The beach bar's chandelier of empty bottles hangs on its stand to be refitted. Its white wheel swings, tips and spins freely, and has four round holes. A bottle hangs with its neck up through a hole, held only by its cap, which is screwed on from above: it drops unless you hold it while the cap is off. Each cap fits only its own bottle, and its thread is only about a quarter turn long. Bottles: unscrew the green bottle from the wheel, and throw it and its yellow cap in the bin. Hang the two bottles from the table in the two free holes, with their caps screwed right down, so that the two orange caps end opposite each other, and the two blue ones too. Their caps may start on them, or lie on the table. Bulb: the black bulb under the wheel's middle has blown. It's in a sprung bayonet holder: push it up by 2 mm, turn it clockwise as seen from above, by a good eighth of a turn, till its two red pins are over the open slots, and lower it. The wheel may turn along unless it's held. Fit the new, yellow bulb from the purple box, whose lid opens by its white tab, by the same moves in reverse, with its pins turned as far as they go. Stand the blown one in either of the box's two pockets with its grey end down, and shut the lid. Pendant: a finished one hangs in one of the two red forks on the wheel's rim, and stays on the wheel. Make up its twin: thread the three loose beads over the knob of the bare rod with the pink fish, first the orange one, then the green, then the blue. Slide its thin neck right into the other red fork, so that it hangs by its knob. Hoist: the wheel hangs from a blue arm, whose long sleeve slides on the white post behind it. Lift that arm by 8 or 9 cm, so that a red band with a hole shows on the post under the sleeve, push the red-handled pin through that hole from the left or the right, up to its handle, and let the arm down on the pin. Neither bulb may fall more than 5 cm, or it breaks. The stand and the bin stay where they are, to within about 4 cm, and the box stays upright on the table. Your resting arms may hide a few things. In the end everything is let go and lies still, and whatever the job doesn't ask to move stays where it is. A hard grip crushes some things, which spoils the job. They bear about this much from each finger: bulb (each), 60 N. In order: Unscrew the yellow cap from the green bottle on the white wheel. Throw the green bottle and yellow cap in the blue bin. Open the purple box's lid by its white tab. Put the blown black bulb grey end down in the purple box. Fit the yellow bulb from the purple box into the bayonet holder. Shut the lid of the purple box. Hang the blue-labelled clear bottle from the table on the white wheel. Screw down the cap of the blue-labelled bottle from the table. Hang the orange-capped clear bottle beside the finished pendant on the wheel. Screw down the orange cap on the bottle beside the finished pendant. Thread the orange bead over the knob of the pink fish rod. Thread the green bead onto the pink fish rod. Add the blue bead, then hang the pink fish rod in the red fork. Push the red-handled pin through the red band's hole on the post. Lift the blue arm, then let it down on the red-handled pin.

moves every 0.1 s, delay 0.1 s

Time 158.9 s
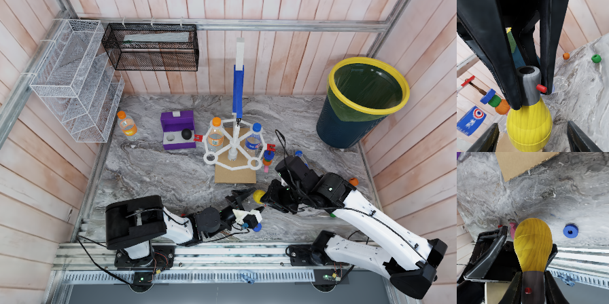C560 R529691314450585514581552473020 L527698320586500552539564435066

L508499507
L508499506
L506501504
L503502503
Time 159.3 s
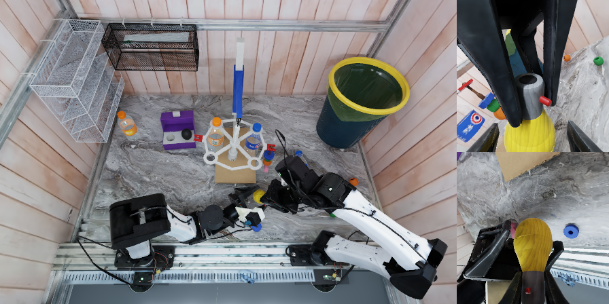C560 R529690314450585514581552473020 L529698322586499551540564434066

L502502503
L501501503
L501501503500501500494
L501501503500501500494
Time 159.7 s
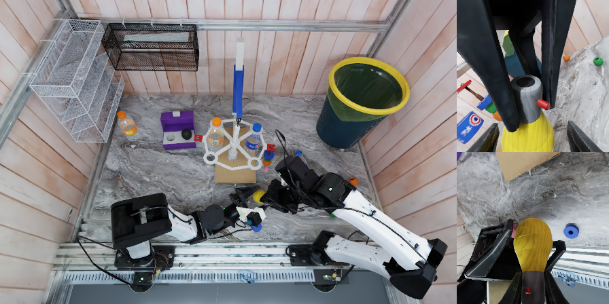C560 R529690314450585514581552473020 L530698322586499551539564434065

L501501502500501500488
L501499501500501500488
L501498500500500499488
L500499500500500500488
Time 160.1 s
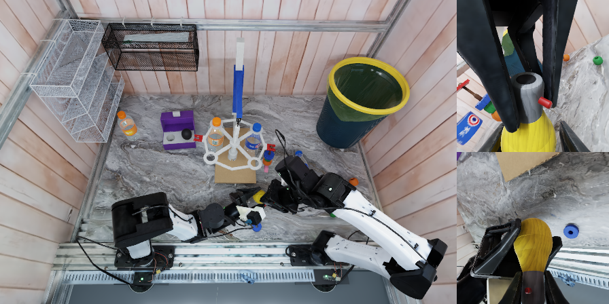C560 R529691314450585514581552473020 L530698323586500550539564434049

L500499500500500500488
L500500499500500500488
L500500499500500500494
L500500499500500500494
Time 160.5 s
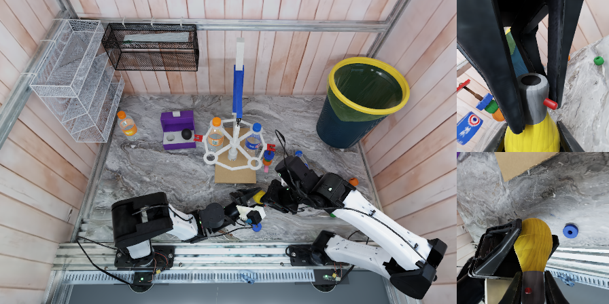C560 R529691314450585514581552473020 L530698323586500550539564434044

L500500499500500500494
L500500499500500500504
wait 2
R500499500500500500522
R500499500500500500522
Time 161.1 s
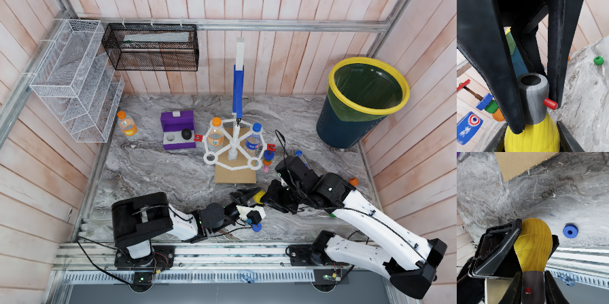C560 R529691314450585514581552473027 L530698323586500550539564434044

R500500500500500500515
hold
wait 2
R508487498
R516475496
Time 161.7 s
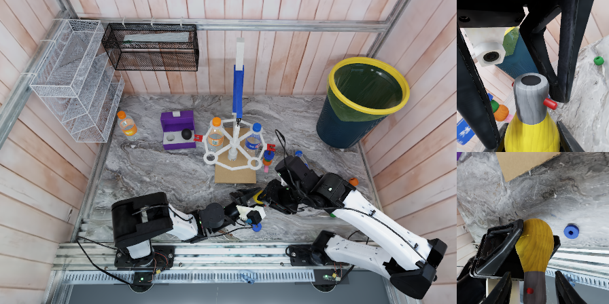C560 R529691314450585514581552473041 L530698323586500550539564434044

R515475496
R516476502505493499500
R517483506508486497500
R516485513512481496500 L495504504498500499500
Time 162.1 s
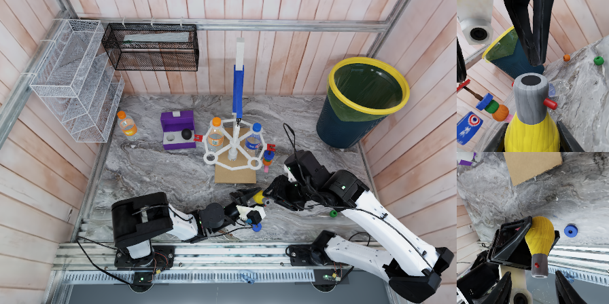C560 R532683316448584518580555476041 L530698323586500550539564434044

R512487515514477497500 L491507507496499499500
R509490514514475497500 L485513511493499498500
R507491514515474497500 L479517515491498497500
R505489514515473498500 L475520517489499496500
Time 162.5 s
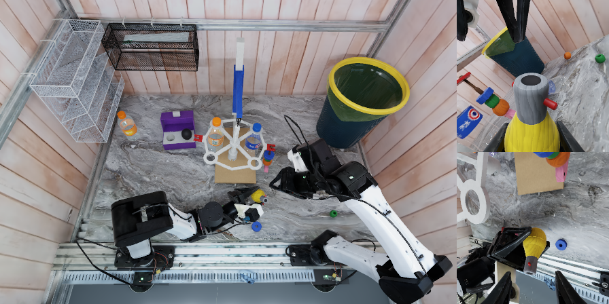C560 R537679323448583521584554498041 L528700325585501552540561432044

R504489514515472499500 L475520516487499495500
R504489514515472499500 L475518514487500494500
R503490513515472500500 L476517513486500494500
R502489513515471500500 L476516512486500494500
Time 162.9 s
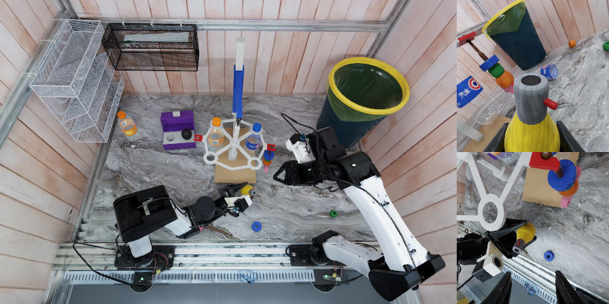C560 R541676331445580522582549528041 L518708333583507555545549426044

R501489513514472501500 L477515512486500494500
R500490513514472501500 L478513511487500494500
R500491512514472501500 L479513511487500494500
R499492512514472502500 L480511512487499494500
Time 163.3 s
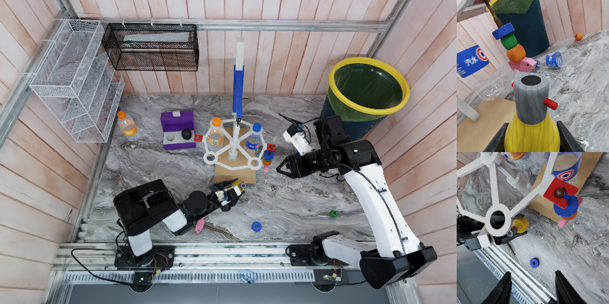C560 R542674337441578521575542551041 L511712338581511557550538422044

R498492513514472502500 L481510512487499494500
R497493513514473502500 L481509512487499494500
R496493512513473502500 L481510512486499494500
R495494512513474502500 L481510512486499494500
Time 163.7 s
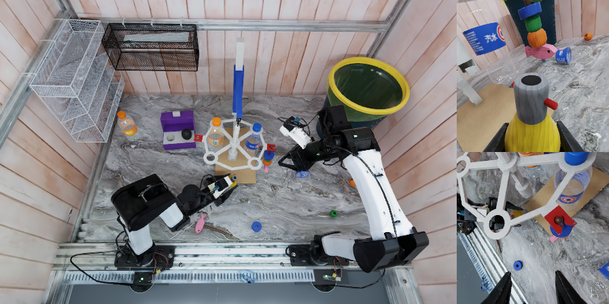C560 R543673344438576518560532574041 L505713344580513559555525421044

R495495512513474502500 L482510512486499494500
R494498512513474501500 L484510512486500495500
R494499512512474501500 L486511511487500495500
R493501512512475500500 L494510512489500495500
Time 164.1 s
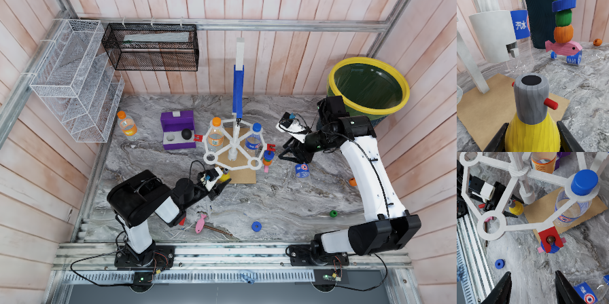C560 R543672351435575514540517590041 L499714350578514561560512421044

R492502512512475500500 L502508513492501495500
R489506510510478501500 L510506513496501496500
R487508508508480501500 L513504513499501496500
R484511504504486502500 L513502511501501497500
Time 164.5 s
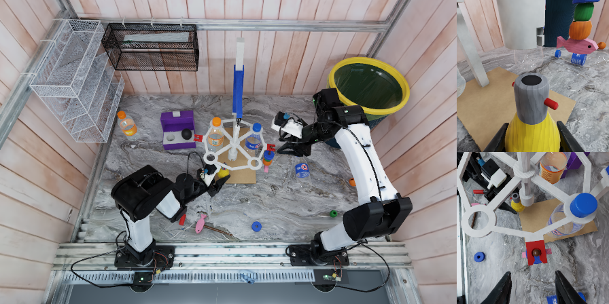C560 R541674357435575511520503598041 L499717354578515561561502421044

R483509502502490502500 L513499509502501496500
R484508499500494503500 L511496508503501497500
R489508497498496503500 L508495504503501497500
R491511496496498502500 L507496503503501498500
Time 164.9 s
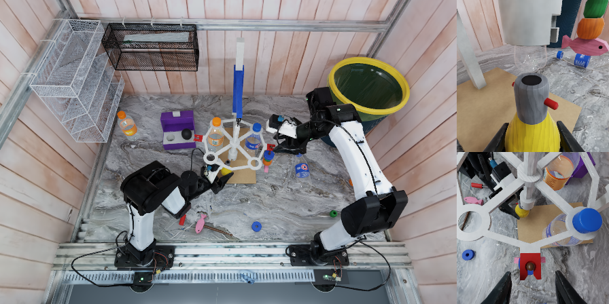C560 R538675359434575510510496599041 L502718357578514561561501421044

R490511495495499502500 L507497503503501498500
R489512494494499502500 L508498504503500498500
R489512494494499502500 L508497504503500498500
R491511495494500502500 L508497504503500498500
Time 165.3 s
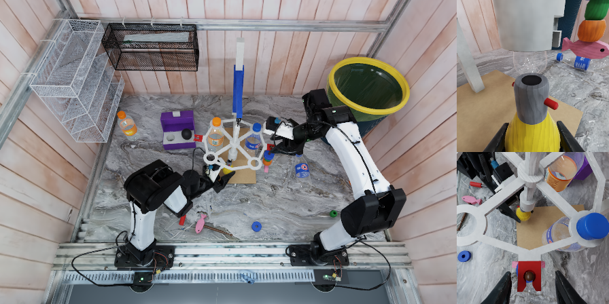C560 R536678360434575509508494600041 L504718358579513560561500421044

R492509495494501502500 L506496504503500498500
R494508494494501502500 L504497503503500499500
R496506494493501502500 L502497502
R497505493493501501500 L501497501
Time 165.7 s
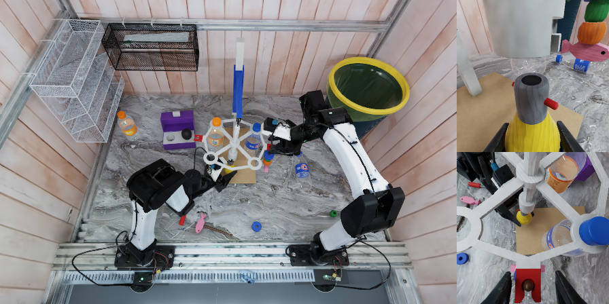C560 R534679360434574510508494600041 L505718359579511560560500420044

R497504493493501501500 L501497501
R497504493493501501500 L501498501
R497504493494500501500 L501498501
R498504493495500501500
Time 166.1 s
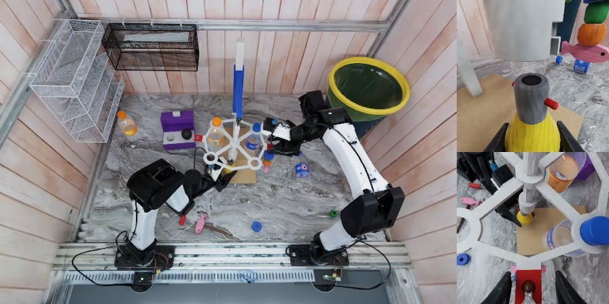C560 R534679360434574509508495600041 L505718359579511560560501420044

R498504495496500501500
R499503496497500501500
R499501498
hold
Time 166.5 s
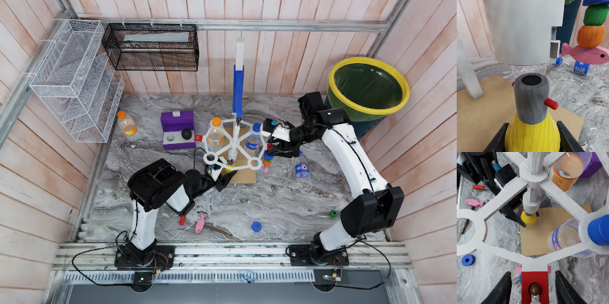C560 R534680358433574507509499600041 L505717359579510560560501420044

hold
hold
hold
hold
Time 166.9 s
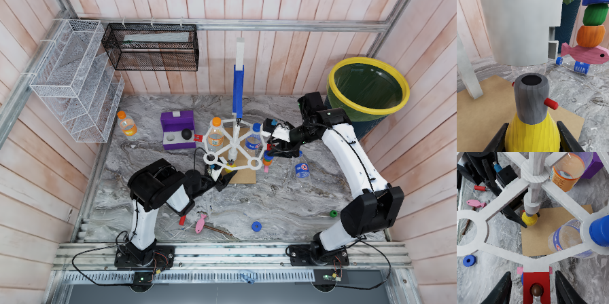C560 R534680358433574506509500600041 L505717359579510560560502420044

hold
L500499500
L501497501
L501495501
L501493501
L500493501499500499500
L500490501
L500488501
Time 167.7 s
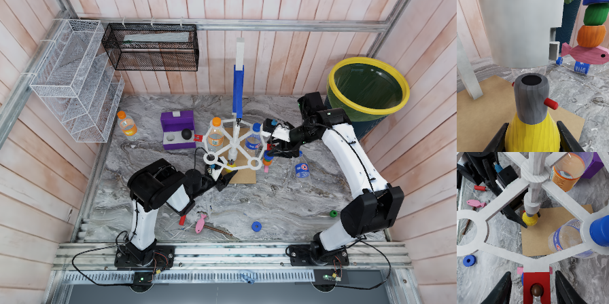C560 R534680358433574506509500600041 L506717360579510560560502420044

L500487501
L500487501
L500488501
L500489501
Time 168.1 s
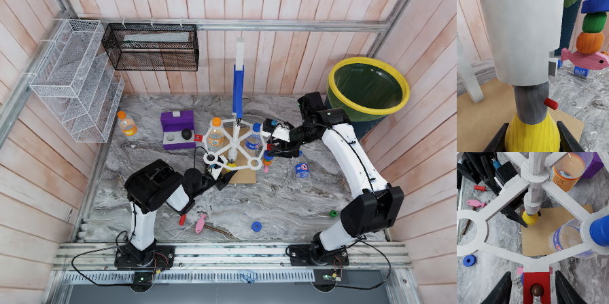C560 R534680358433574506509500600041 L506715360579509560560502420044

L500489501
L500489501
L501487501
L501484501
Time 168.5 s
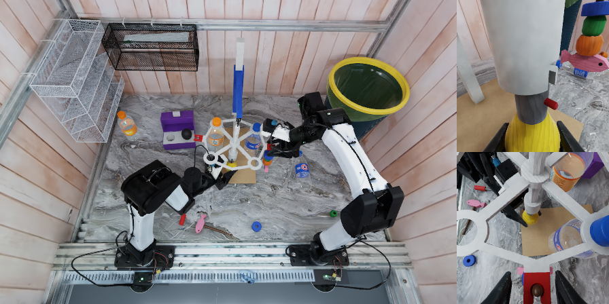C560 R534680358433574506509500600041 L506714360579510560560501420044

L501481501
L501480501
L502477502502500497500
L502474502503500496500
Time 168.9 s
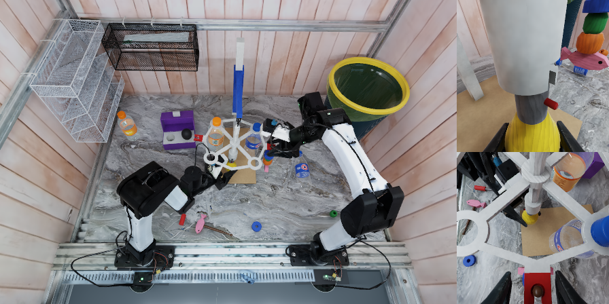C560 R534680358433574506509500600041 L506714360579514560560500420044

L502473503503500496500
L503470503504500496500
L503467503505500495500
L503466504506500494500
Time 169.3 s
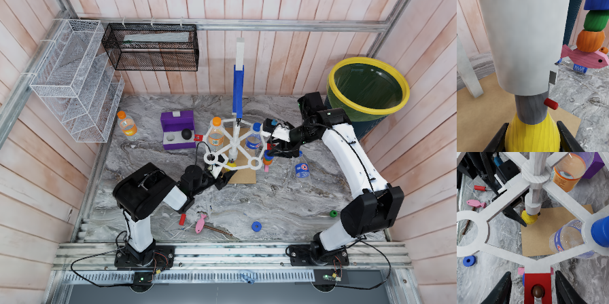C560 R534680358433574506509500600041 L505714359579517560560499420044

L503466504507500494500
L504466505507500493500
L504466504508500493500
L504466504508500493500
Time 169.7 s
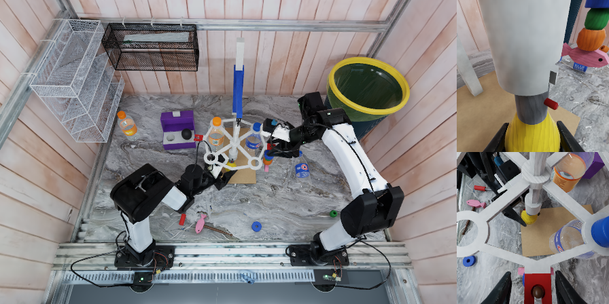C560 R534680358433574506509500600041 L505715359578519559561499420044

L504466504508500493500
L503467504508500493500
L503471504507500493500
L503477504506500494500
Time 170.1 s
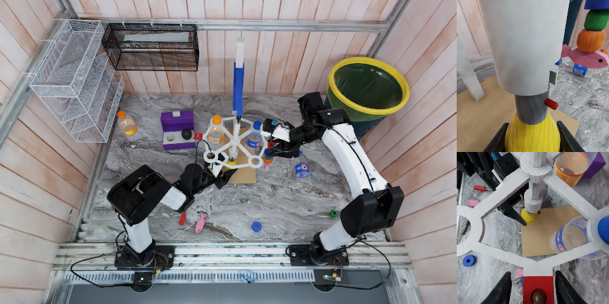C560 R534680358433574506509500600041 L506711360579516560561500421044

L502484503504500496500
L501489501503500497500
L500493500502500498500
L500497500
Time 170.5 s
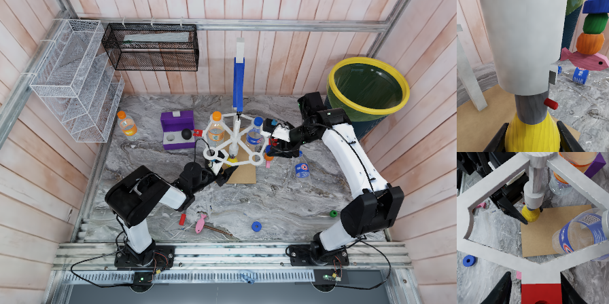C560 R534680358433574506509500600041 L506707361579511560561501421044

hold
L499503500
L499505500
L499506500
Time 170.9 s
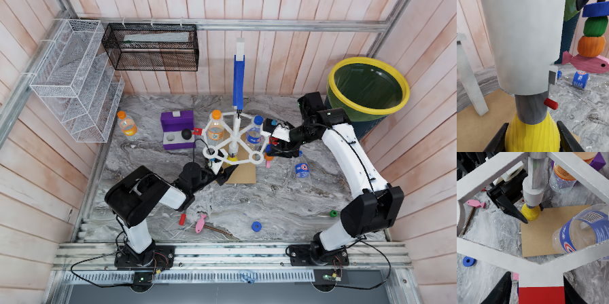C560 R534680358433574506509500600041 L506705361579508561561502421044

L499506500
L499506500
L499506500
L499506500
L499506499
L500506499
L500505499
L499505499
L499505500
L500505499
L500505499
L499511499
L498517499
L498521499
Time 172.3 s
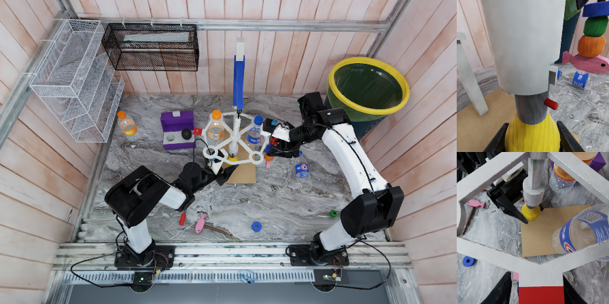C560 R534680358433574506509500600041 L506705361579508561561501421044

L498523498
L498522497
L498518496
L497517496
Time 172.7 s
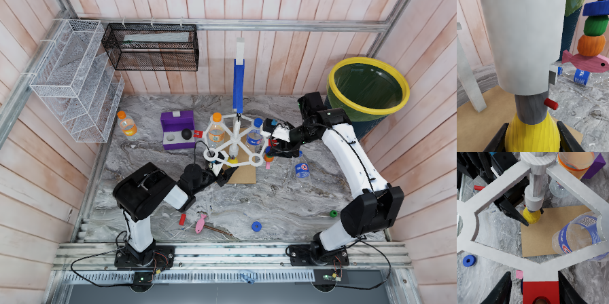C560 R534680358433574506509500600041 L507709361579508561561502421044

L497517496
L496518496
L496519495
L496517495
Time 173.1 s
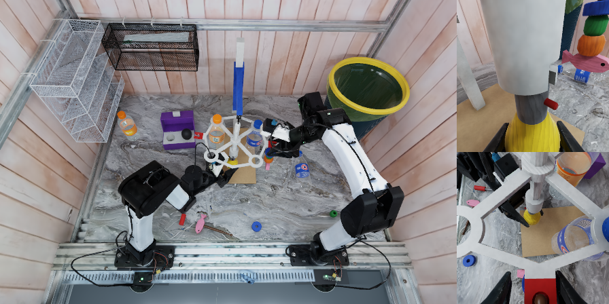C560 R534680358433574506509500600041 L507711361579508561561502421044

L496514495
L496511495
L496510495
L496510496
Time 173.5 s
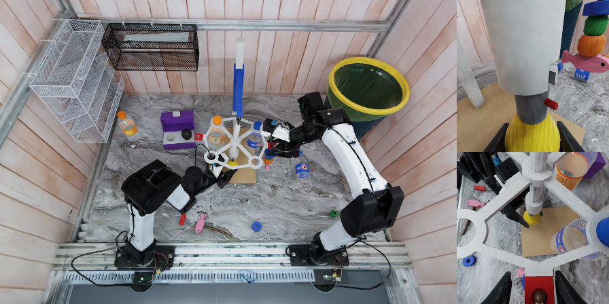C560 R534680358433574506509500600041 L507713361579508561561502421044

L496509496
L497509497
L498506498
L499504499
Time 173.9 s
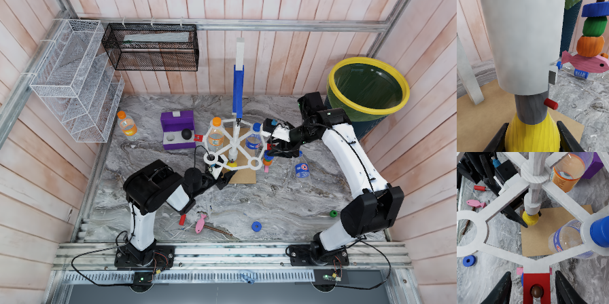C560 R534680358433574506509500600041 L506714360579508561561502421044

L499504499
L499504499
L499504500
L500504500
L500504500
L500504500
L500504500
L500504499
L500504500
L500504500
L500504500
L500504500
L500503500
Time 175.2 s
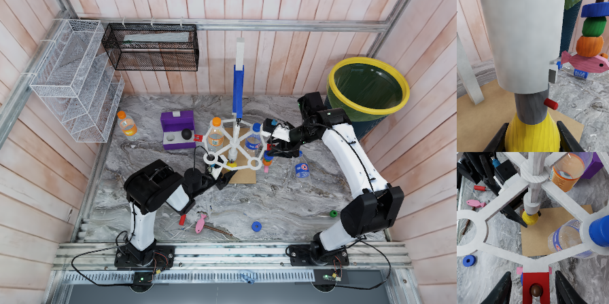C560 R534680358433574506509500600041 L506714360579508560561501420044

L500502500
L500502500
L500502500
hold
L499502500
L498502501
L498502501
L498501501
L500501500
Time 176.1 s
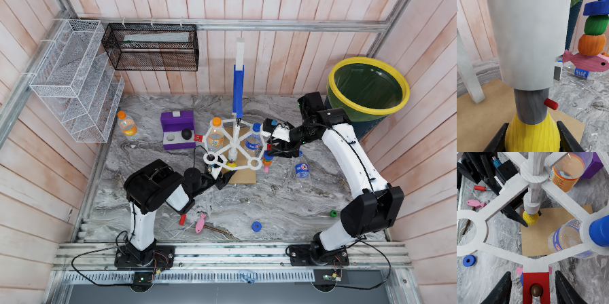C560 R534680358433574506509500600041 L506715360579509561561501421044

hold
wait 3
L502500500
hold
hold
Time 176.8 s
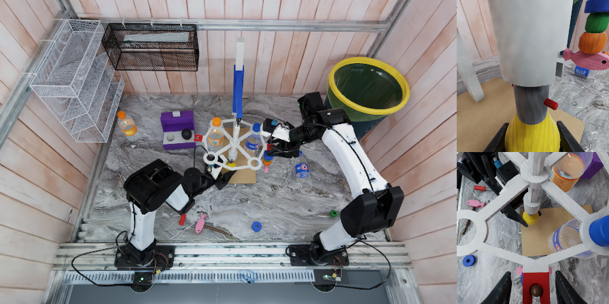C560 R534680358433574506509500600041 L505715360579510560561501420044

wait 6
L500497501
L500495501
L500494501
L500490501
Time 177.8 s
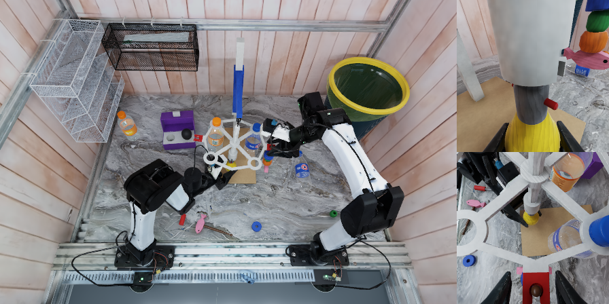C560 R534680358433574506509500600041 L506716361579510560561501420044

L500487501
L501483501
L501481501503500498500
L501481501502500498500
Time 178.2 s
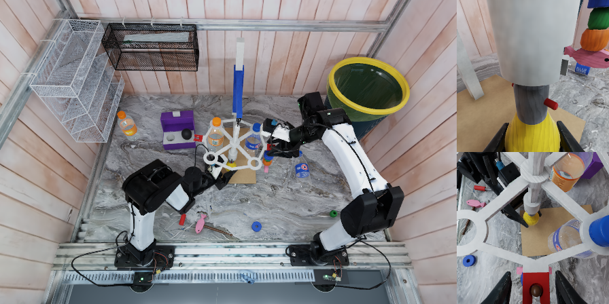C560 R534680358433574506509500600041 L506716361579512560561500420044

L500482501
L500482501
L501482501
L501483500502500498500
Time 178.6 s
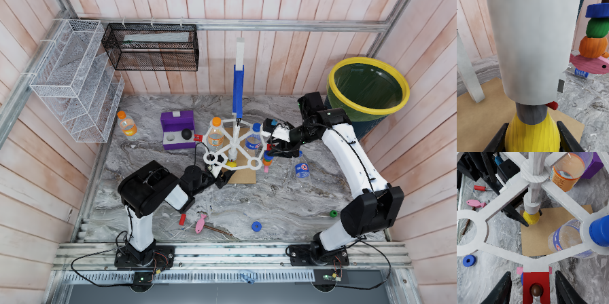C560 R534680358433574506509500600041 L506713361579512560561500421044

L501482501503500498500
L501482500502500498500
L501483501502500498500
L500485500503500498500
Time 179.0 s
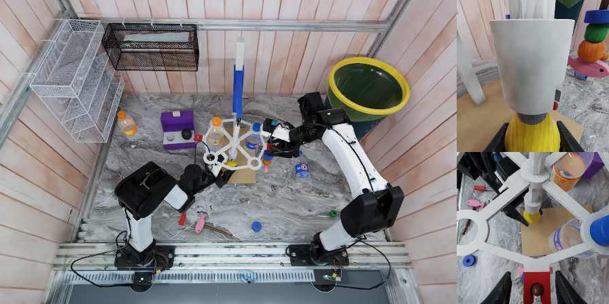C560 R534680358433574506509500600041 L506712361579512560561500421044

L500487500503500498500
L500488500
L500488500
L500489500
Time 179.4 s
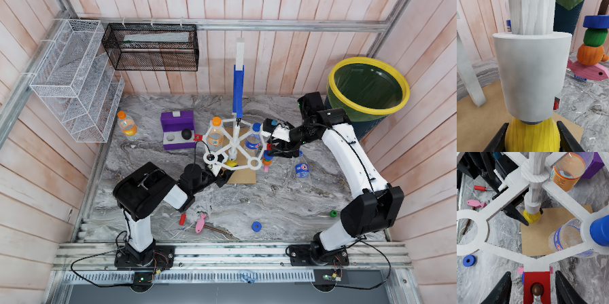C560 R534680358433574506509500600041 L506711361579511560561500421044

L500492500
L500494500
L500494500
L500494500
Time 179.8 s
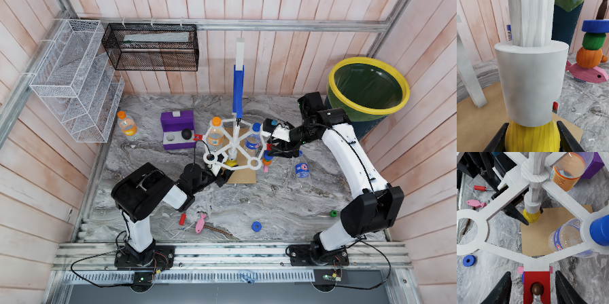C560 R534680358433574506509500600041 L506710361579511560561500421044

L500494500
L500494500
L500494500
L500500500500500500500
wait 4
L500496500
L501493500
L501490501
L501488501
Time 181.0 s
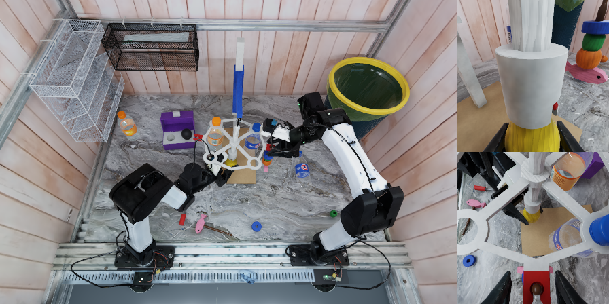C560 R534680358433574506509500600041 L506709361579512560561500421044

L502490501
L502490502
L502491502
L503491502503500498500
